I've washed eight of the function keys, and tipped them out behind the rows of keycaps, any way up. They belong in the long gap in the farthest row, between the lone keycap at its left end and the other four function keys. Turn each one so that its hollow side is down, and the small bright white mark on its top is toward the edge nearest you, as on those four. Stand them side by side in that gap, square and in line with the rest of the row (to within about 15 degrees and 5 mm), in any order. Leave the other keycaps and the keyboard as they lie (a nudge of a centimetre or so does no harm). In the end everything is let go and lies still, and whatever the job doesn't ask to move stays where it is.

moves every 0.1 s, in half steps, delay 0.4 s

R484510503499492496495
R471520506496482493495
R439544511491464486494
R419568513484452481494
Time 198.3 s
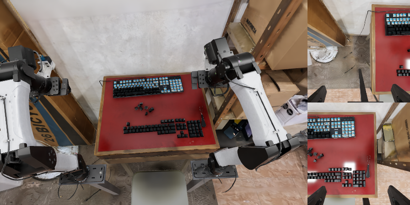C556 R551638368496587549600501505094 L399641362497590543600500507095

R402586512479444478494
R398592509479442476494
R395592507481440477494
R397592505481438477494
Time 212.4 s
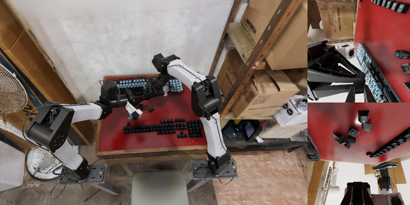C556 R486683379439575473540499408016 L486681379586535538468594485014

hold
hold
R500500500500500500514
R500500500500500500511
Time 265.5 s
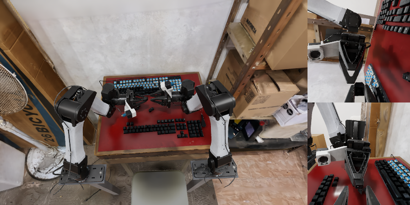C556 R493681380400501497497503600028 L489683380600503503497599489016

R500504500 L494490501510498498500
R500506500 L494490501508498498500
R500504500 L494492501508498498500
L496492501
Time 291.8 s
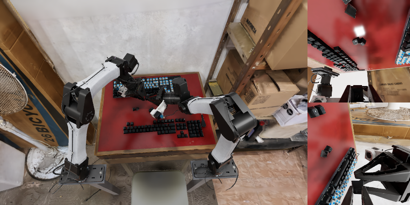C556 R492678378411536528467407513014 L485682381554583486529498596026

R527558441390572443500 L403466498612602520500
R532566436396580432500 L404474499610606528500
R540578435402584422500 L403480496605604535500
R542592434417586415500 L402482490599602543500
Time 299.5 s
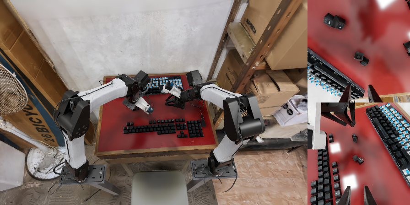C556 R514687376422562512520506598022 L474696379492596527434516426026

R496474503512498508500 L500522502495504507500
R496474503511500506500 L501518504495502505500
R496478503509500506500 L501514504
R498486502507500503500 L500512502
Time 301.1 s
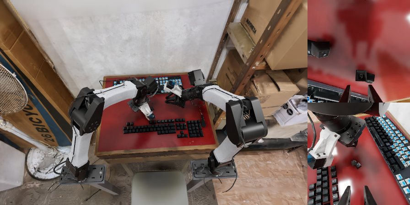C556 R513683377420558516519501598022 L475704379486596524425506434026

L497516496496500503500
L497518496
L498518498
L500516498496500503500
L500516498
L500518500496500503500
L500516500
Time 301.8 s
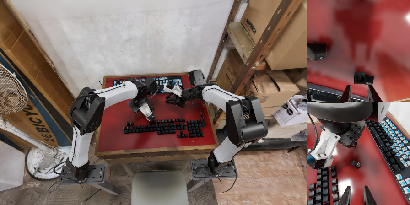C556 R513683377420558516519501598022 L475706379485596523425504434026

L500516500496500501500
L502514500
L502516500496500501500
L504516499
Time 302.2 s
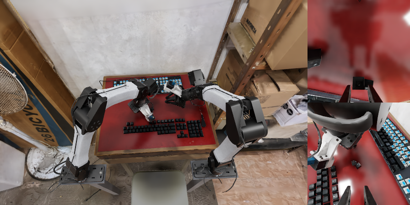C556 R513683377420558516519501598022 L475708379484596521425502434026

L504512499
L502508500
L504506499
L504506499
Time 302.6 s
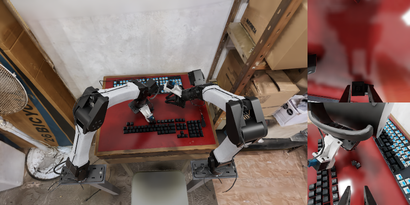C556 R513683377420558516519501598022 L475710379483596520424500434026

L504504499
L504504501
L502504502
L502504502
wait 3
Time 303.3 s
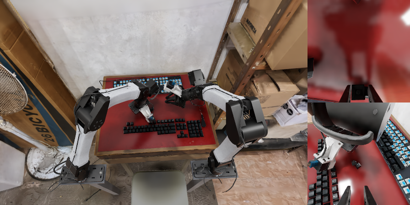C556 R513683377420558516520501598022 L475711379482596520424500434026

L502500502500500500495
L502500500500500500495
L500500500500500500494
L500498500500500500494
L500498500500500500494
L500498500500500500494
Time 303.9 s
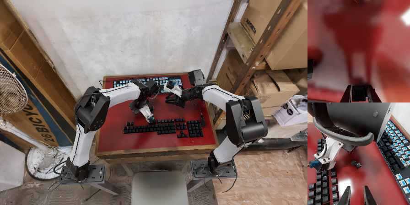C556 R513683377420558516520501598022 L475711379482596520424500435022

L500498500500500500494
L500498500500500500495
L500498500500500500495
L500478500504500497507
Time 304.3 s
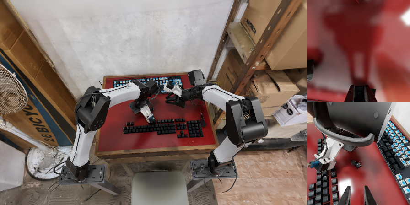C556 R513683377420558516520501598022 L475711379482596520424500435016

L500458500507500494500
L500446500509500492500
L500434500512500489500
L502432498509480482500
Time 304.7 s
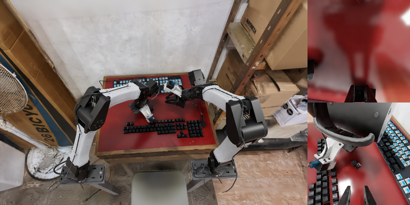C556 R513683377420558516520501598022 L475711379482596520424500435016

L501440494501458477500
L502452491491420465500
L505450495484388452500
L507452494479364447500
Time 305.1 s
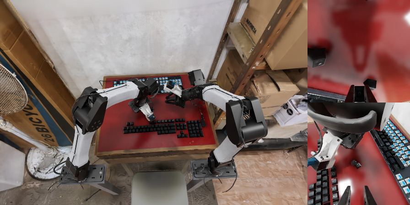C556 R513683377420558516520501598022 L476705380487596524425506434016

L508458490471352447500
R482474522511512512505 L513462485463346448500
R464446542522524526505 L519464484457344450500
R436424536529528543500 L519468484448344456500
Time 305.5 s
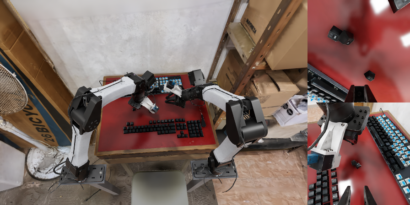C556 R513683377420558516520501598022 L477699381497599516462514409016

R409404525536528558500 L521468485442344457500
R405442505524516546500 L522470487435344462500
R414482497511508532500 L522476487428346466500
R437492511506502519500 L524474489420348470500
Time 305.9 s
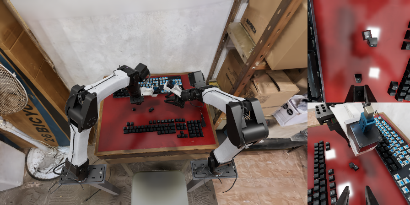C556 R508680378417549526529499596026 L479694380516599502543495410016

R453504518502500510500 L525474491415350473500
R470498521506500507500 L525476493407354476500
R474486522507500507500 L524476495401358478500
R480478521511500506500 L524476495394362479500
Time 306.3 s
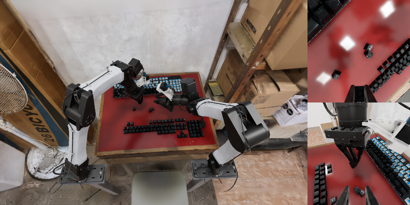C556 R496679376411536529531500595026 L481690379533594492585466459016

R483478518511500504500 L524476497390366482500
R487482515509500504500 L524480495392382483500
R488484513509500504500 L521486494397398487500
R488484513509500504500 L518488496416422489500
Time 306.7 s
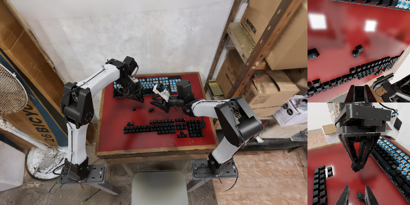C556 R494681376411536528531503595026 L484686379552584484582457538016

R488486513509500502500 L512492498435442491500
R490488510507500503500 L507498496454462493500
R493492507 L503502495466474495500
R497496505 L501502496477482497500
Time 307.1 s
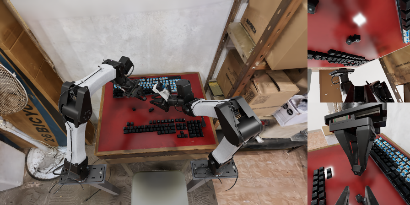C556 R494681377411535528531502595026 L487683380567571480545482588016

L499506496483488497500
L497506496487492499500
L497506496490494500500
L497506496492496500500
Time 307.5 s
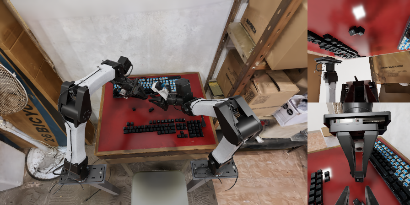C556 R492679378410533529531499595026 L488682380572566479531496595016

L497506496494496499500
L497506496
L500504498
hold
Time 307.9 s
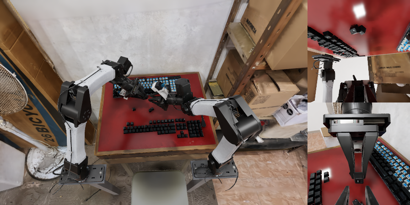C556 R492679379410533529531499595026 L488682380573565479529499596016

hold
hold
hold
R492504502502498498500
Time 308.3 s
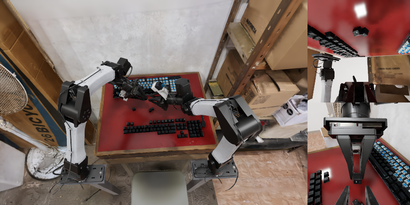C556 R492679379410533529531499595026 L488683379573565478527502596016

R485506505505494497500
R485506505505494497500
R491506504504496497500
R494506501
R494506499
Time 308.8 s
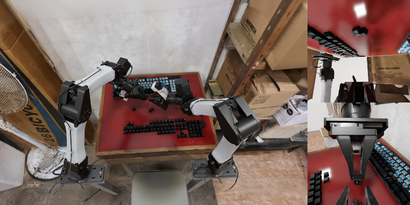C556 R491679379410533529530499595026 L488683379573565478527502596016

R492508500
R492506502504496497500
R495502503
R498498502
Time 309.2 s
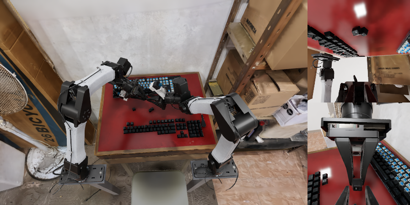C556 R489680380410533528529499596026 L488683379573565478527502596016

R500502500
R502504498
R502504498
R502504498
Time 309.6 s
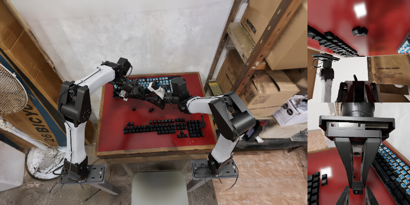C556 R488680380410533527528498596026 L488683379573565478527502596016

hold
hold
hold
R500500498498500500495
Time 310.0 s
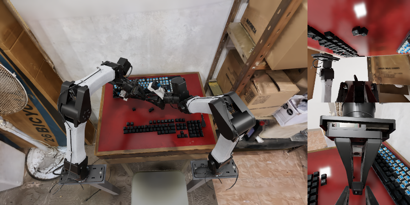C556 R488680380410534527528496596026 L488683379573565478527502596016

R500500498498500500495
R500500500498500500494
R500500500498500500494
R500500500498500502494
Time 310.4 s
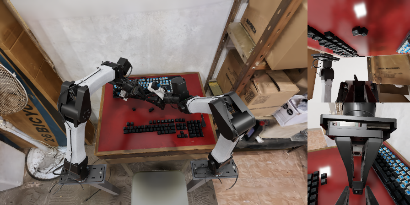C556 R488680380410534527527496596024 L488683379573565478527502596016

R500498500500500502494
R500498500500500502494
R500498498500500502495
R500500500500500502495
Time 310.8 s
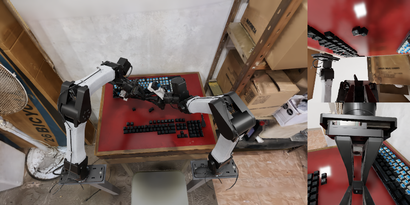C556 R488680380410534527527497596016 L488683379573565478527502596016

R500498500500500502495
R500500498500500500507
hold
hold
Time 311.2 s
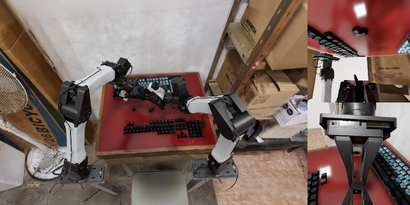C556 R488680380410534527527497596014 L488683379573565478527502596016

hold
L500498500500500500514
L500498500500500500510
L500498500500500500505
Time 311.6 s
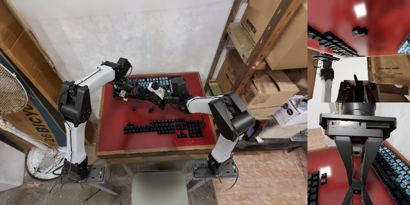C556 R488681380410534527528497596014 L488683379573565478527502596016

hold
hold
hold
R517492494500504500500 L485486505502496500500
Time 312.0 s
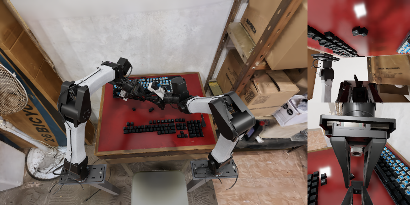C556 R488680380410534527528497596014 L488683379573565478527502596026

R534486489502506502500 L471474508506494499500
R545504479493508485500 L455472507527506501500
R543520473483510467500 L442476504548520504500
R531538463478506441500 L424490489572540514500
R523552454476502421500 L412500481590552520500
R512552449479492408500 L403506477602562530500
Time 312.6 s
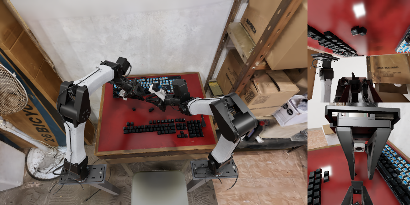C556 R491681377411535527528498596014 L486680381574565482526497596026

R515556444482488402500 L398504482609570535500
R524568446484482395500 L399506486611576542500
R529582445483476389500 L398508489610580549500
R530586449488470392500 L398512489604582556500
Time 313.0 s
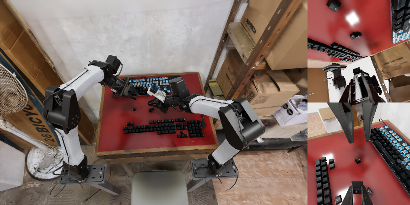C556 R490683371426564521526498597014 L472676376566575495550461578026

R527576454491466398500 L398510490601584563500
R523566465497470417500 L398508490594584570500
R519558476499474435500 L396508489589582575500
R531548483498484451500 L405506493575574574500
